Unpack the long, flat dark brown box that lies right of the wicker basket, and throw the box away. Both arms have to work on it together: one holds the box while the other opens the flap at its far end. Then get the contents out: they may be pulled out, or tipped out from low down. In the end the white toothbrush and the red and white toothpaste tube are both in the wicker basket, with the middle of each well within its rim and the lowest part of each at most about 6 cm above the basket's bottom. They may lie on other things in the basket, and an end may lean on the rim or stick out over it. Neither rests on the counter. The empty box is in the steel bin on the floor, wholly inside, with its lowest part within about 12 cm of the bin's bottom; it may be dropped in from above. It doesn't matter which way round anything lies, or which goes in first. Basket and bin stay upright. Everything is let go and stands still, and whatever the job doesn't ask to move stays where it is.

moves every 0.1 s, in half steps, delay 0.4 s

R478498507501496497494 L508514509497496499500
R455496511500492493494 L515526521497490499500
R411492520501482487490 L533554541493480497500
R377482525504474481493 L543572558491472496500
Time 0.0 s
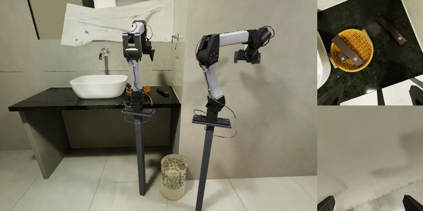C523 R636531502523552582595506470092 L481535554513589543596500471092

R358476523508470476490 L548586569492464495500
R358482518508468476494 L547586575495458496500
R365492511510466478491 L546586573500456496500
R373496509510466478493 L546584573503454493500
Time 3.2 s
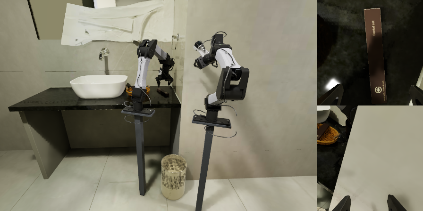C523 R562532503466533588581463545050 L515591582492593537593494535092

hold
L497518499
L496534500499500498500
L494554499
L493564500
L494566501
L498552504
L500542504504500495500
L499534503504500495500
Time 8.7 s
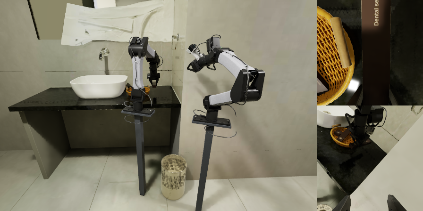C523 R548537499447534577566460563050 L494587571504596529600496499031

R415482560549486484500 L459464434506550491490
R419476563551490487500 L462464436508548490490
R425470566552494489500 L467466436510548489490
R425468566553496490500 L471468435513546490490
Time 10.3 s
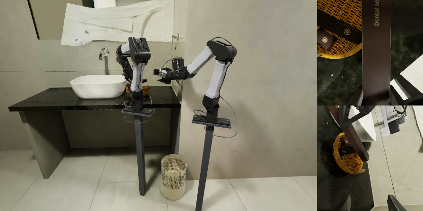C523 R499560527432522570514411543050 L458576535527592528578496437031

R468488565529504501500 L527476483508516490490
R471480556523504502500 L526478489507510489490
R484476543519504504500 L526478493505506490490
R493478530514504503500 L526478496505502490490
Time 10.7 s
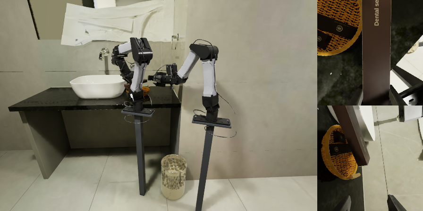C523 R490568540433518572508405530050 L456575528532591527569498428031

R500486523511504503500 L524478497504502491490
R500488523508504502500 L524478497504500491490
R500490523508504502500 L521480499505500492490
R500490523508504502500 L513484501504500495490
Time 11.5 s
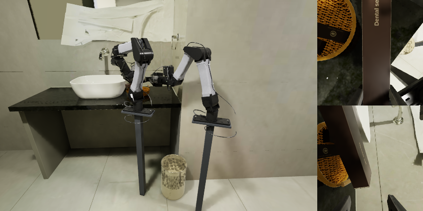C523 R486568546433511573507403521050 L459573526537589527565496424031

hold
hold
hold
hold
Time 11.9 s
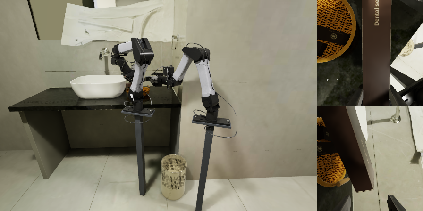C523 R486567548434509575508402519050 L459572526538588528565496424031

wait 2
R487502501501500502500
R476504503505500504500
R468506499505500504495
R464506487504500502495
R469500481504500502493
R477492486504500502493
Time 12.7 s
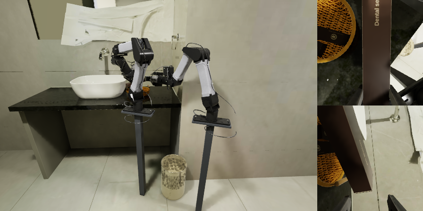C523 R486567549435508575509402518050 L459572526538588528565497424031

R491494494501500502493
R496498498501500502493
R495500496500500500493
R495500496500498500493
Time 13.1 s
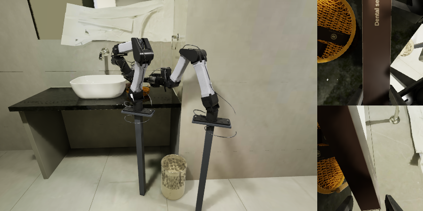C523 R482568548435506576510402516042 L459572526538588528565496424031

R495502496500498500493
R494502494500498500493
R494502494500498500493
R495500496500498500493
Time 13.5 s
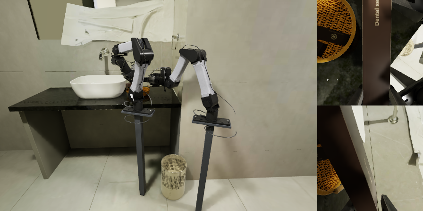C523 R481568548436505576511402515032 L459572526538588528565496424031

R495498496500498500493
R498496497500498500493
R498498497500498500495
R498498497500498500495
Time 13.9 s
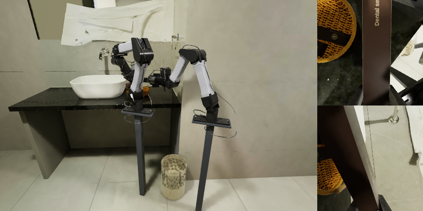C523 R481568548436505576510402516023 L459572526537588529565497424031

R498498497492498510506
R499498498484498520500
R500498500476498529500
R503498501468500539500
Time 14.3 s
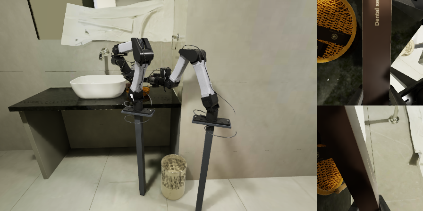C523 R481568548436505576510402516021 L459572526537588529565497424031

R504500502463500547500
R505498504459500552500
R507498503457500553508
R507496503457500555500
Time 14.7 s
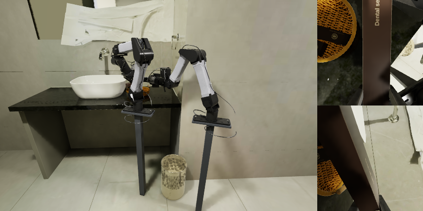C523 R481568548436505576514403519021 L459572526537588528565497424031

R508496505457500555509
R508496505458498557500
R507496503462498552514
R506494501468498546500
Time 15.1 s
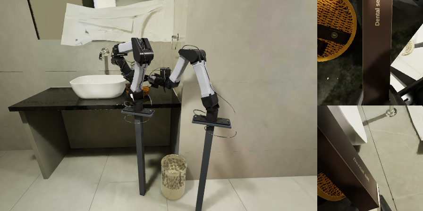C523 R482569548435506576530410533023 L459572526537589528566496425030

R502494499488498519508
R498500497508498495500
R501502497523498476500
R502506499531498466500
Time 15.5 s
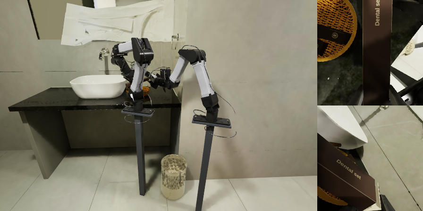C523 R482569549435505576549426547033 L459572526537589528566497425030

R508516505534498460500
R513528509536498456500
R518538510533498455500
R519544512533498455500
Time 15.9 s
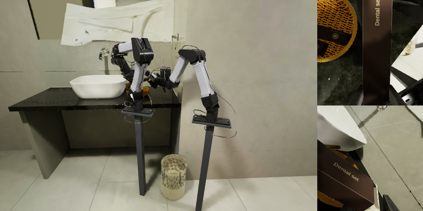C523 R482568549435504576548425545037 L459572527537588529565497424030

R522546512525498465500
R520554509517498471500
R514560500508498479500
R510566494500496486500
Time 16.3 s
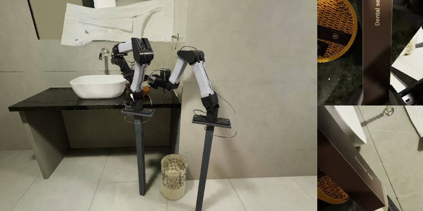C523 R481570549435503576532411531037 L459572527537589529565498424030

R517560482495496489500
R524554473493496488500
R527536471495496492500
R526520477497498495500
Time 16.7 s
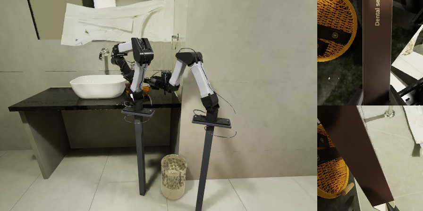C523 R483573551436500577524405519037 L459572526536589528565498424030

R523508481
R523502481
R523496481
R522484482
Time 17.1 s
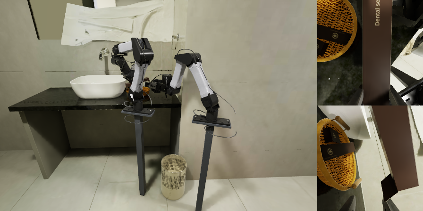C523 R485579548436503577520404521037 L459572526536589528565498424030

R521474485 L500502496
R516470488 L500502496
R515472490 L500502496
R514478492 L498502497
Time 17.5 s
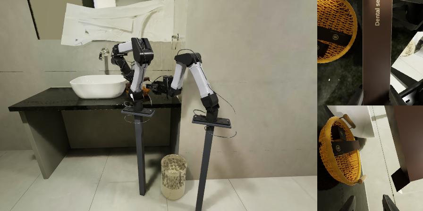C523 R487582546436506577518404523037 L459572527537588529565498424030

R514478492 L498502497
R512478493
R512478493
R508480495
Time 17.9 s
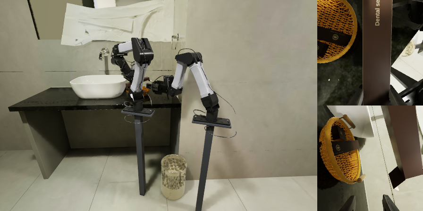C523 R488581545436506577518404523037 L459572527537588529565497424030

R505488497
hold
R503504501
R503504501
R504504502
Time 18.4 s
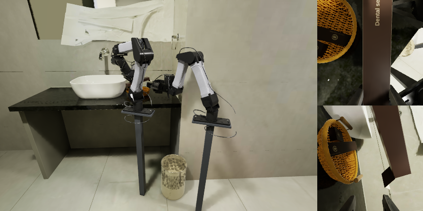C523 R488578544435504576519404522037 L459572527538588529565497424030

R504504502
R502502503
hold
hold
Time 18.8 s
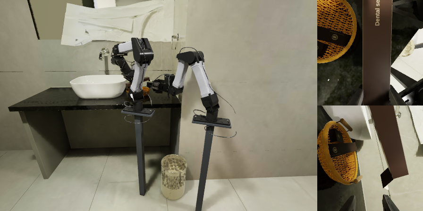C523 R488578543435505576519404522037 L459572527537588529565497424030

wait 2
R513494483498500501500 L496502512503496505490
R524486466496500500500 L490504525505492511490
R534460445490500506500 L480510550508484521490
R533432437484500512500 L468512574515476531490
R532426435476500515500 L460514591519468538490
R531440436469502515500 L452510601524462542490
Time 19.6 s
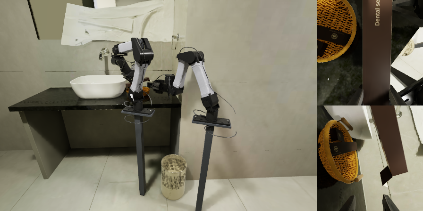C523 R490579542435506576518404523037 L459572526537589528565497424030

R529466437461502510500 L447518608528458544490
R532490442454504505500 L446526614530456545490
R541502448453506504500 L447532611529460546490
R546506452452508502500 L447532608528464549490
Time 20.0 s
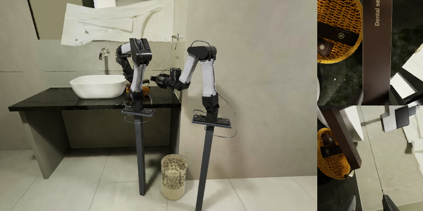C523 R496563533434501575525406524037 L459576533526592529569504427030

R550512455453510501500 L456518591519472549490
R551514457455510500500 L464502574513480551490
R555514456457510499500 L469480564511488552490
R558508457458512498500 L471466556509492551490
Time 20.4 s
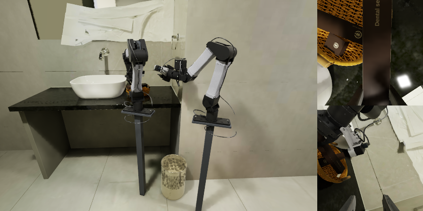C523 R502549523432502573534412534037 L456585544504594534574520436030

R564498460461514501500 L474452556506494551490
R568486462463516502500 L478442559506496551490
R574476461467516504500 L480440548495496548490
R582474461469518503500 L485436540487494543490
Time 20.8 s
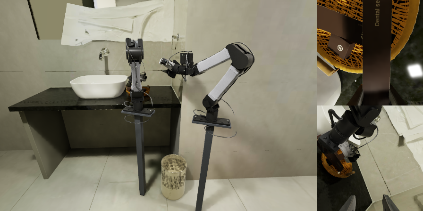C523 R510543515433509574538419545037 L455592549483594529569532435030

R590476455471520502500 L487434536482494542490
R592478452469518500500 L490434532481494541490
R597480444471520502500 L494438528478496540490
R600482437472520501500 L495440527475496539490
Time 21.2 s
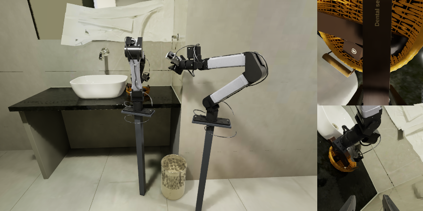C523 R520535507435513574544426552037 L455588555465591525558541430030

R598484422472518501500 L497448521477496535490
R601490416474518500500 L496454517481496533490
R589500420476516499500 L493462507489496528490
R580510429477518498500 L492466505496494524490
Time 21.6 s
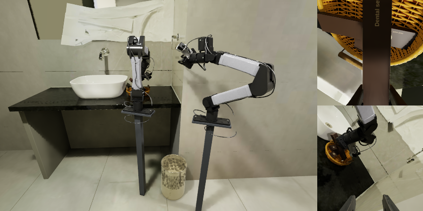C523 R535525499440514579552432551037 L456582560451587512550539423030

R555520444479514497500 L493472504501494521490
R540524454479510497500 L495474510503494517490
R513522464483498499500 L490464506507498512490
R499516475486490500500 L481450500510500505490
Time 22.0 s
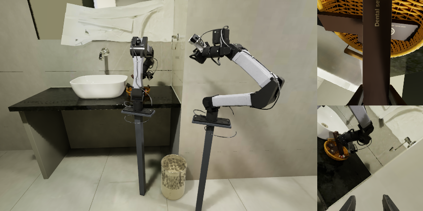C523 R550517486446514583559436549037 L458578562442581501546534418030

R498512485489494502500 L464436476517500501490
R501506490492498503500 L450420454522502498490
R507502496494502501500 L438428428529500494490
R507500496496504500500 L436450420530502491490
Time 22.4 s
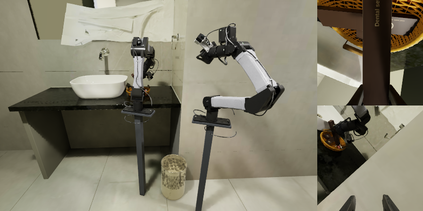C523 R557518481453519586562438548037 L458577561439579498545533417030

R507500496 L441478424530502488490
L444490436535504488490
L446492444536506487490
L447490449538506488490
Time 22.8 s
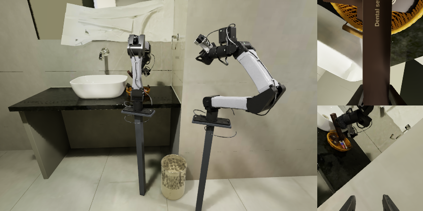C523 R556520479449521584560439552037 L450568551441581503547538420030

L453486463534508490490
R496498500 L462486477532510494490
R497498502 L479486504525512499490
L489488521520512502490
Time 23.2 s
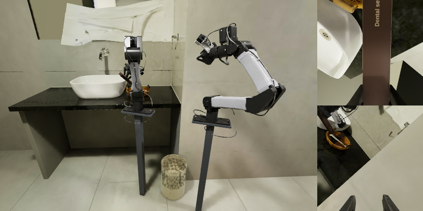C523 R557520479452522585561439551037 L441568534448585510553541426030

L495486534517510504490
L492486533517506504490
L492484529518504506490
L491484527516502507490
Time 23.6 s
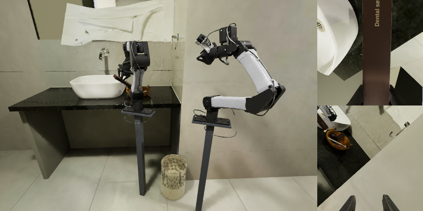C523 R557520479451522585561440551037 L435568524452586516556544430030

L492484524515500505490
L492486517512500504490
L495490510509498504490
L497492507507500503490
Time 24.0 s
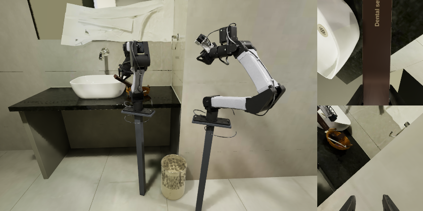C523 R557520479451522585561440551037 L436568526453586519553545428030

L498496501
hold
hold
hold
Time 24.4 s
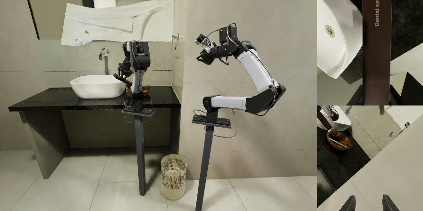C523 R557520479451522584561440551037 L435567529452584524552549430030

hold
L515502505499506498490
L532500513501514497490
L560502521503528493490
L584502525504538488490
L600506520505542485490
L606510511503542482490
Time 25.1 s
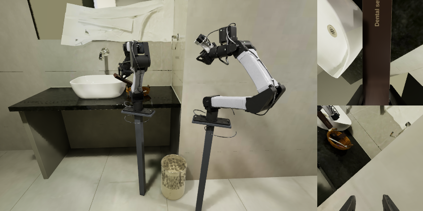C523 R557520479451523584561440552037 L435566529452584526551551430030

L610518499499540479490
L609522489496540479490
L609526479492538479490
L607528471489538479490
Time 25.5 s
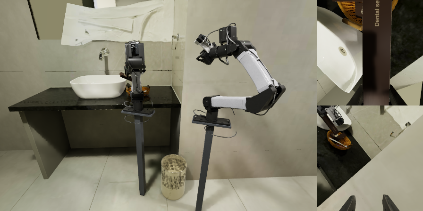C523 R557520479451523584561440552037 L447566534462584539535553423030

L607532459486538481490
L604536451483538480490
L601542439479536482490
L599546431476534484490
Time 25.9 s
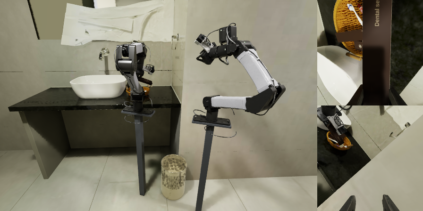C523 R557520479451522584561440551037 L465568535480585548518551416030

L592552421471532488490
L583554415467528492490
L574560411463522502490
L568564408461518510490
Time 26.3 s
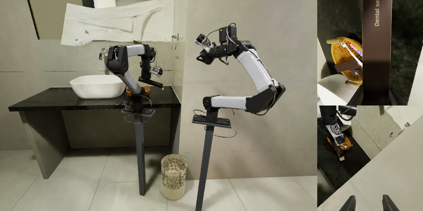C523 R557520479451522584561440551037 L482573528500589546499546411030

L561568410461510524490
L558568412465502531490
L555560426473494536490
L554550440482488535490
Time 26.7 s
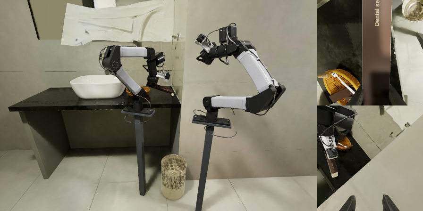C523 R557520479451522584561440551037 L496580516512594533479535409030

L561538457490484530490
L565534464495482529490
L563542468499482532490
L558548468500484533490
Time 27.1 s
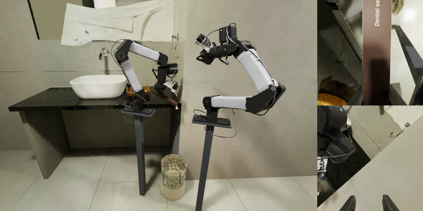C523 R557520479451522584561440551037 L505592503494598516465513407030

L552556470502486534490
L547562473503486536490
L541570475506486536490
L535576476506486536490
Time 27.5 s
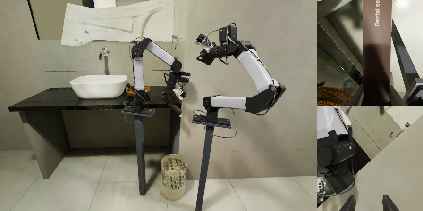C523 R557520479451522584561440551037 L515600498476596513467505406030

L524584478507488538490
L518588479507490538490
L506596480510490539490
L497602480511490540490
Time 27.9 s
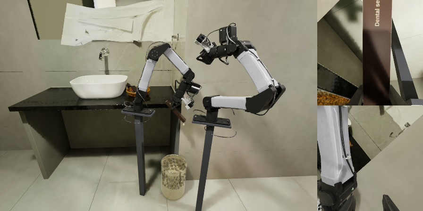C523 R557520479451522584561440551037 L525612495461591514471502404030

L487590482510492539490
L480576487508492535490
L473550491507494531490
L471534492508494528490
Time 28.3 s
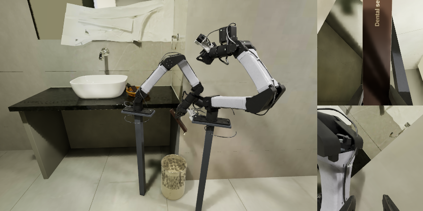C523 R557520479451522584561440551037 L531629492448584515474501403030

L470514493506496525490
L467500492505498523490
L466492495502500522490
L466490495502500522490
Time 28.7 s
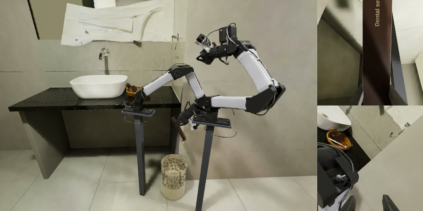C523 R557520479451522584561440551037 L532643491440578516477501403030

L466490495502500522490
L466490495502500522490
L466488495502500522490
L467484497503500520490
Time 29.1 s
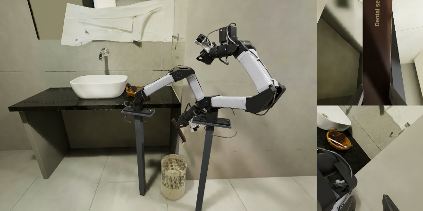C523 R557520479451522584561440551037 L532645491439578516478502403030

L474482500502498515490
L481484500502498511490
L488488500500500507490
L494494501
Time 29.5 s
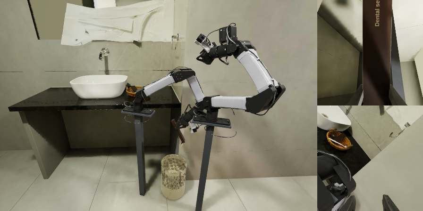C523 R557520479451522584561440551037 L531646490436575516477502403030

L498496501
hold
hold
hold
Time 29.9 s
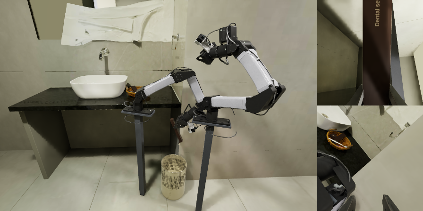C523 R557520479451522584561440551037 L528644490432572516478501403030

hold
L503502501499500498535
L503502501499500498535
L503502501499500498529
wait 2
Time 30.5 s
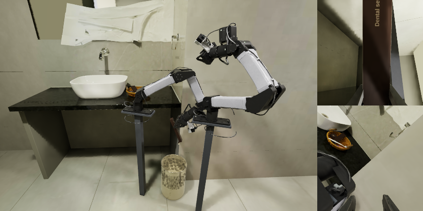C523 R557520479451522584561440551037 L528644490432571516478501403033

hold
hold
L503484501500500496500
L506468501499502491500
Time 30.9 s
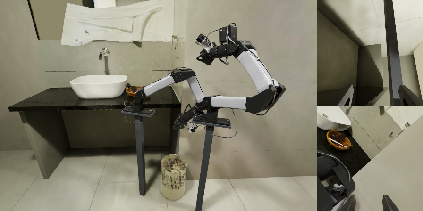C523 R557520479451522584561440551037 L528644490432571516478501403064

L505438504498502485500
L507408507495504477500
L513390509494504468500
L509388511492504465500
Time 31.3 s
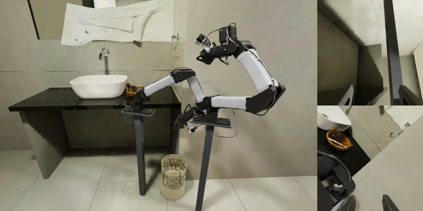C523 R557520479451522584561440551037 L528644490431571516478501403064

L500410512494502471500
L496434512494502475500
L497464507497502483500
L499484503498502489500
